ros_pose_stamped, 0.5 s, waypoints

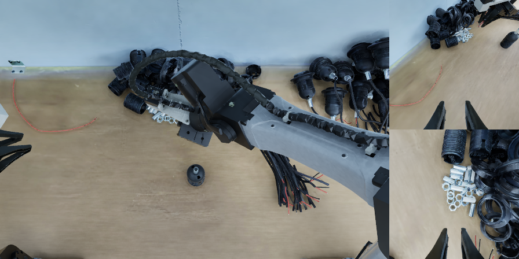R 316 13 61, 33 37 -87, 92 -35 19, 18. L 224 298 169, 49 -59 -64, -77 -64 1, 26. Camera 54 -5 687, 35 0 -93, 0 -100 0
right_pose: {position: {x: 0.3162, y: 0.0129, z: 0.0612}, orientation: {x: -0.782, y: -0.568, z: -0.249, w: 0.056}}
right_gripper: {position: 0.0184}
left_pose: {position: {x: 0.2239, y: 0.2977, z: 0.1691}, orientation: {x: 0.822, y: -0.383, z: 0.381, w: 0.181}}
left_gripper: {position: 0.0261}

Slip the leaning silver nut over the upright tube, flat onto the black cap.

right_pose: {position: {x: 0.3194, y: 0.0203, z: 0.0500}, orientation: {x: -0.868, y: -0.418, z: -0.251, w: 0.090}}
right_gripper: {position: 0.0178}
left_pose: {position: {x: 0.2239, y: 0.2977, z: 0.1689}, orientation: {x: 0.822, y: -0.383, z: 0.380, w: 0.182}}
left_gripper: {position: 0.0256}
